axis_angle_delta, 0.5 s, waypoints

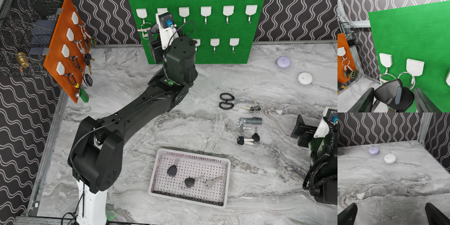R 364 -343 88, 93 -16 -33, -18 -98 -4, 90. L 550 131 299, 88 48 -2, 48 -88 -3, 54. Camera -3 -1 868, 44 13 -89, 7 -99 -11

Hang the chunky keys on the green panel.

right position: 0.0 0.0 0.0
left position: 0.8 0.1 -1.3; rotation: -0.42 -0.59 0.69 0.9; gripper: 5.0
